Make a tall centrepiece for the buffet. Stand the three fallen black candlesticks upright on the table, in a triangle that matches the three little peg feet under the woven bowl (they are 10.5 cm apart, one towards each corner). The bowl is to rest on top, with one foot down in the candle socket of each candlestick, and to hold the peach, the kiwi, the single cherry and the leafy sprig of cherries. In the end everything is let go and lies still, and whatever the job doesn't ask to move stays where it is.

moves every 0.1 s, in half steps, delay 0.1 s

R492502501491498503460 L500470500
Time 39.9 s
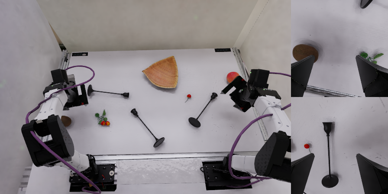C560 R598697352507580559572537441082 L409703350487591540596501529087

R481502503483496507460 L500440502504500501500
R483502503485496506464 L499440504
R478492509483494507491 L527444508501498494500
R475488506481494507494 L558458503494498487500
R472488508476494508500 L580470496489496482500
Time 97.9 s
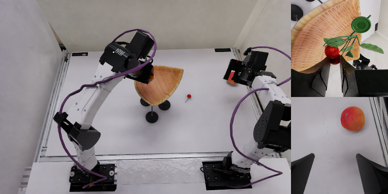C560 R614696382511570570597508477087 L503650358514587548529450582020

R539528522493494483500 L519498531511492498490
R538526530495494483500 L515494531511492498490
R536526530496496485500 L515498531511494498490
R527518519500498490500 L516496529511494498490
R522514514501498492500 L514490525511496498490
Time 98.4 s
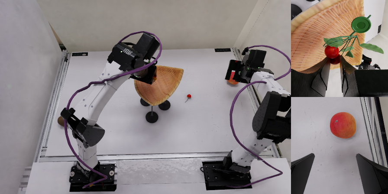C560 R618701386514573567598500480087 L505652359513587547529451582020

R516514513501498496500 L511486522511496498490
R514518512 L511486522511496498490
R513524510 L511484520511494498490
R513524508 L509482520511494496490
R513520508498500498500 L507482517511496496490
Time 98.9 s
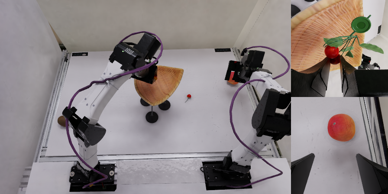C560 R619704387514573567598499480087 L505652360512586549528450582020

R511520506 L504488513509496497490
R510518504 L503492509506498499490
R510510504 L501494504
R510504504 L502496500
R510504504
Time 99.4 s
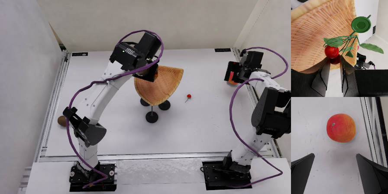C560 R619706388514573567598499480087 L506651362512585552527447580020

R510504504
R510504504
R508504503
R506502501
hold
hold
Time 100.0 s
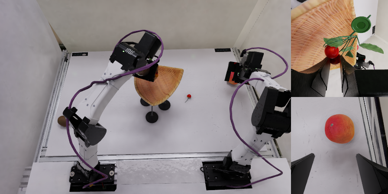C560 R620706388515573567598498480087 L506651362512584552526447580020

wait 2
R510512512 L492508497
R521524524500502500500 L487518494498498498490
R525540534 L487532494
R522552538 L487536492
R514550539 L494526497
R510542540 L496522501
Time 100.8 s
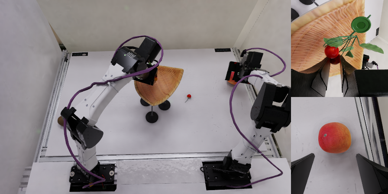C560 R625715394516574565598498479087 L505658361511586551527448581020

R508534538 L496512501503500496521
R507530535 L494506499503500496521
R507528532 L494498497501500496520
R506528529 L491500494
R501518518502500500460 L487476482
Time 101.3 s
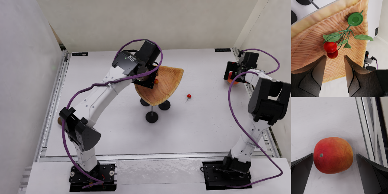C560 R627721401516573566598497479082 L506659362512584552526447580039

R498510510502500500460 L485454467
R497502504500500500460 L483436453
R496502501500500500460 L478424446496500501500
R496502499500500500460 L452438442495500507500
R496504499500500500460 L424458445494498515500
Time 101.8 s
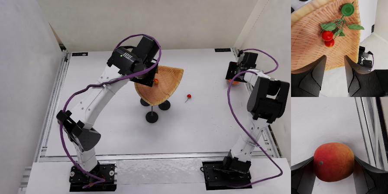C560 R627721402516573567598497479062 L505647358515583554525444579039

R496504499 L398480452492496523500
R496504497 L407486461493496521500
R495482495 L400502468494498525540
R493462491 L399520470491500529540
R494442487 L391534471489500533531
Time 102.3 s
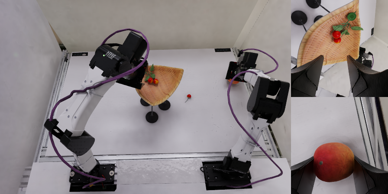C560 R627722401516573566598497479062 L490644352506584553527447580077

R494438487 L411534476489500529505
R483410489502498500490 L412536480491502529500
R469388491504496501490 L414540482493502529500
R459372491506496501490 L405546485493502529500
R445368489506494503490 L400546490495500530500
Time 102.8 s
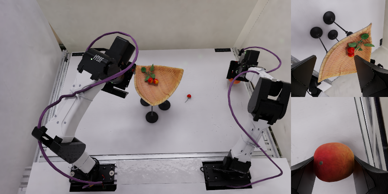C560 R626714400516574565598497479062 L476649349495586550533454583080

R432378481502492502490 L404546491497500530500
R425390472497492504490 L407550489495502530500
R444420471497496506490 L432540493496502524500
R443424467495496505490 L430542493494502523500
R441422462497496506490 L431546491494502525500
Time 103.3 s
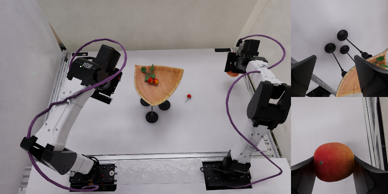C560 R615699398511575566599498486062 L461657347483586548537460584080

R431412461497494504490 L415560485491502529500
R440416468 L431546487492500523500
R441410466502496502490 L431544487494502523500
R441414462501496504490 L431546489494502523500
R435416453497496504490 L418562483490500527500
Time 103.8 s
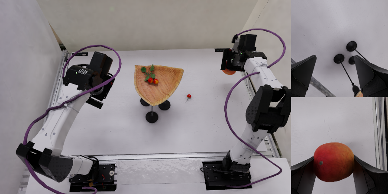C560 R605689395508576565600498491062 L450666345473585545540468586080

R444428459 L431548485490500523500
R440424456500494502490 L435546486492502523500
R441424452500494502490 L434548483492502525500
R434420445500494502490 L419560477490500527500
R444428455 L432546481490500523500
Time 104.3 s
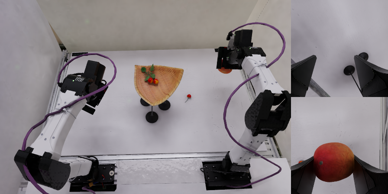C560 R593680390504577564600498497062 L438675341463584540542476588080

R445426453502494502490 L432546483490500523500
R446426447502496502490 L432548481490502523500
R438426442500494502490 L421560473486500524500
R448436447 L433546477489498520500
R448432445502494502490 L434544480488500522500
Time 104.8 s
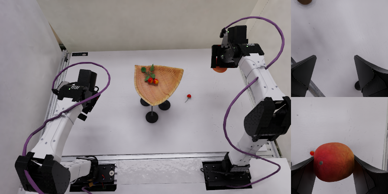C560 R583672385500576564600498503062 L428683338455582536541484589080

R449434441502494502490 L433546477488500522500
R440430434500492500490 L422558467486500524500
R450440444500494502490 L436544472487498520500
R451436442502494502490 L435542476489500520500
R453440438502496502490 L433544477489500520500
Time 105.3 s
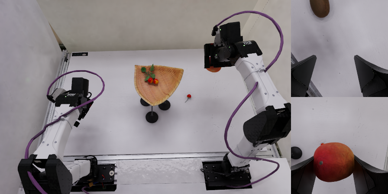C560 R573663378495576565599498510062 L417692335447579532541492591080

R444438430500494500490 L420558469486498522500
R453446440502494500490 L436544472487498518500
R453442440504494503490 L444542483487502516500
R457446437502494502490 L447546490488502514500
R446440431502492502490 L440562484484502512500
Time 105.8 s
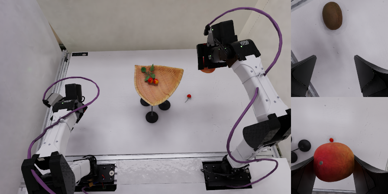C560 R564657372492576565599497516062 L408699332441576528540497591080

R457448441504494503490 L450556482484500510500
R457450437504494503490 L464540498489502508500
R458452435504496503490 L473522514497504508500
R446448431504494503490 L473518520499504506500
R430454432501490504490 L478518511497502506500
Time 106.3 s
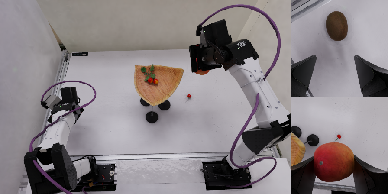C560 R550649364485574566597497525062 L401705334438574527540500592080

R429464436499490504490 L484518501
R432478443498494502490 L493518495494502501500
R430488446498494502490 L493518491492502501500
R427494452496494501490 L496518487492500501500
R426496456497496504490 L496520485490500500500
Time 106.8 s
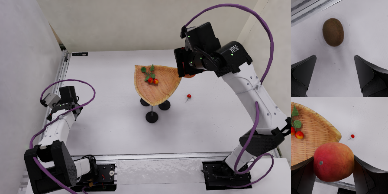C560 R535644356476571566594499534062 L399704335437573528541500591080

R450494468 L498520486492500501500
R451500466497500504490 L498514488492500501500
R446502467497500504490 L497506493
R433504463497498504490 L496500497
R442506469 L496498499
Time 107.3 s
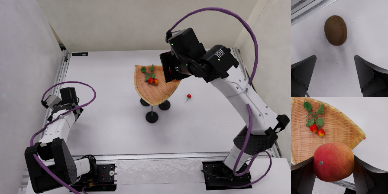C560 R521643350470570565592502539062 L399707333438574525541503591080

R457518479494502499490 L498496500
R472524487492506497490
R477526490493506495490
R476526488495504495490
R484520487495504495490
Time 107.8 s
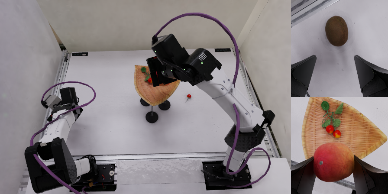C560 R511648349470572563591503541062 L399707333437574525541504591080

R493516491495504495490
R499516496497504495490
R503518496495504493490
R503520496495504493490
R503526496493504493490
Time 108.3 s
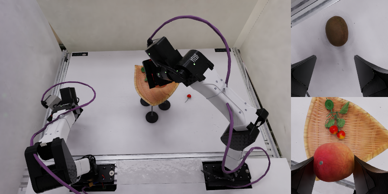C560 R509650349471573562591502541062 L399707333437574525541504591080

R501526496493504493490
R503518494495504493490
R505512493497504495490
R507508491497504495490
R507504491
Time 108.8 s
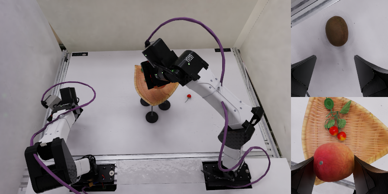C560 R509652350472574561592501540062 L399707333437574525541504591080

R507504491
R508504489
R507502491
R505502493
R505500497
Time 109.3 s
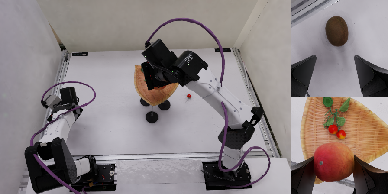C560 R510653348474575561592500539062 L399707333437574525541504591080

hold
hold
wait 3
R500506498502498502490 L486508510502498498500
R503512496503498505490 L475518516
R503526496503498505490 L462532524504498499500
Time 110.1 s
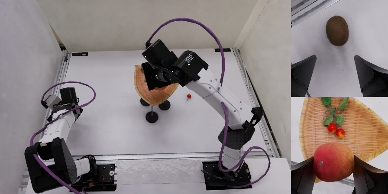C560 R510656348476577559592499539062 L397708333437574523538505592080

R503522496505498507490 L457544532
R498508500508498511490 L460548536506504499500
R495502503510498514490 L466550535506506499500
R493494503510498512523 L471550530507508497500
R495486503508498511523 L476550525505508497500
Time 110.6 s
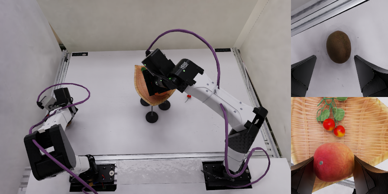C560 R511663348476577559592499539072 L388714337435573522536504593080

R496480501509498509522 L479550517503508496500
R500480498507498507500 L484550514501508496500
R509462483505498507500 L494542509501508496460
R517442468505498507500 L501534504501508496460
R524424453503498505500 L508526501501508496460
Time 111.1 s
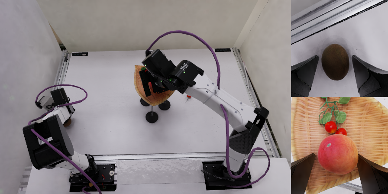C560 R510660347474575561592500539084 L384718339435572524537503593051

R529414442 L511526498501506494460
R553416450501504504500 L511526496499506494460
R578430458496508501500 L511528494499506494460
R590446468494512499500 L509524493497504493490
R598466483490514496460 L509520495497504495490
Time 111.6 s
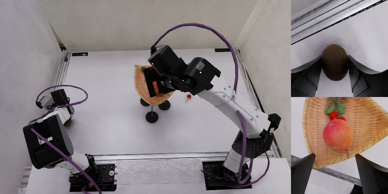C560 R517646339472573562592503539079 L385718340435572526539502592051

R604490496487514492460 L509518493497502495490
R609508501485514490469 L509518493497502493490
R607522505481512491500 L507492497501500496490
R601534504479510491500 L506464501
R592536506479508493500 L504442503505500497490
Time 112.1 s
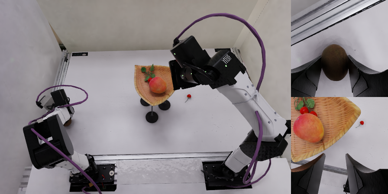C560 R535645342483577561597501526043 L385718340435572526539502592051

R579542514479508495500 L517418511503506496490
R570548519478506497500 L527398522504512499490
R565552522478508499500 L536390526502516498490
R559560525476506498500 L554400527499522496490
R550566528474506500500 L565414524495528493490
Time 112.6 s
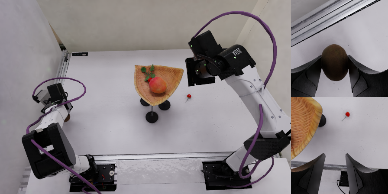C560 R551654348493585553599499514043 L390703344439572532546499589051

R545574533472506500500 L572424521493530493490
R530570529474504500500 L558438515493524495490
R526572528471504502500 L560436516495526495490
R524568528471504504500 L564432518496528497490
R531568531469508505500 L575424524499532496490
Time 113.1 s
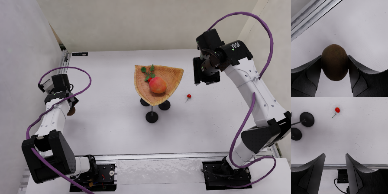C560 R558663353498591542600499507043 L400696347447576538559501581051

R525554524475506506500 L560430520500526498490
R518558525474506508500 L560432518500526498490
R510558524474506510500 L563434514500528498490
R511568532470508509500 L578428520500532498490
R510558524472506508500 L562436518502526498490
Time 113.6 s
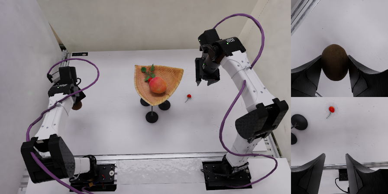C560 R563675361500596529600500498043 L414686352457577547574501567051

R503566521472508508500 L562438518500526498490
R497564520472508510500 L565444514498528498490
R494570527472510512500 L578442518496534497490
R491582529470512509500 L587440524498536498490
R490588523470512509500 L584442519498536498490
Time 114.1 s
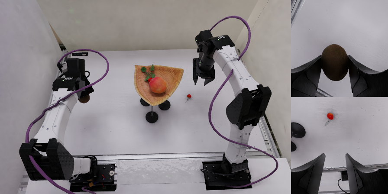C560 R563688369500599516600501493043 L427676356467577555586499552051

R485584516470512507500 L583442515498534498490
R487556508478510509500 L562452508500526498490
R483550507485508508500 L564450508500526498490
R479550505487506508500 L566450506502528498490
R474558512491506509500 L579442511502532498490
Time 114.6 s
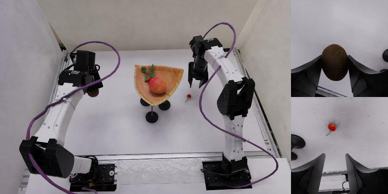C560 R561698373500600509599501490043 L438670359477576560593498538051

R476552510491504507500 L566450508504526499490
R482548501491504507500 L566450506504526499490
R487540490489502506500 L568452505502526498490
R488538484489502506500 L582444507504532499490
R491538478487502506500 L566450506505526497490
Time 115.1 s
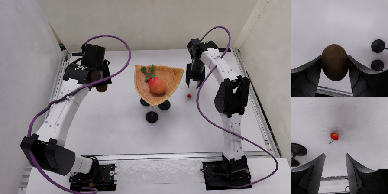C560 R560706375500600508599501488043 L453661361491574566598496519051

R492532476487502506500 L566452502505526497490
R491522480489500506500 L567452498505526497490
R491516482489500506500 L585444501507532497490
R491512480489500506500 L571452499507526497490
R491512480489500506500 L569454499507526497490
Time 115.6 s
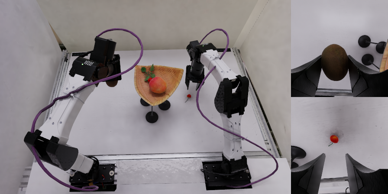C560 R559707375499600507599502487043 L465654362503572570600494502051

R493512481489500504500 L569454497506526499490
R497512483489500502500 L585446497509532497490
R498510486492500501500 L572454495507526497490
R500508488494500499500 L570456493507526497490
R501504492 L570456493507526497490
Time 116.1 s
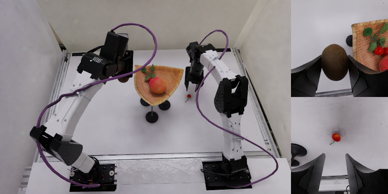C560 R558709373497600503599503487043 L477649362513569571599493488051

L586450493511530496490
L572456491509526495490
L573458489509526495490
L575454490511526494490
R502496502 L589448490511530494490
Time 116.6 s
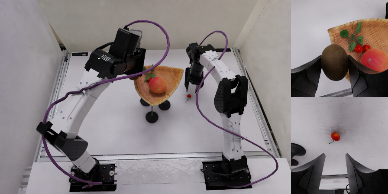C560 R558709372497600502599503487043 L491643361526565571596493471051

R502496502 L577456488509526493490
R502498502 L577458486509526493490
R502498502 L578464482509526495490
R502498502 L593458478511530494490
R502498502 L578462480509526495490
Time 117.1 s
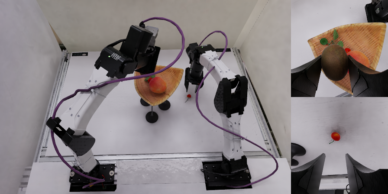C560 R558709372497600502599503487043 L504639360538561569590492458051

L576468478509526495490
L574472477507526495490
L587472473509530495490
L575474473507526495490
L564494480502522498490
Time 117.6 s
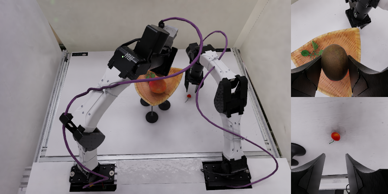C560 R558709372497600502599503487043 L520637357550558564582493443051

L549506487500516502490
L544512491500514502490
L542514488500514502490
L537508486498512500490
L528502490500510500490
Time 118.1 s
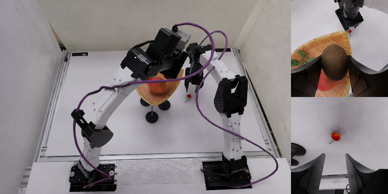C560 R558709372497600502599503487043 L526642357551561560579495438051

L523500494500506498490
L517500495500506500490
L515496492
L515498492500504498490
L517500493498504498490
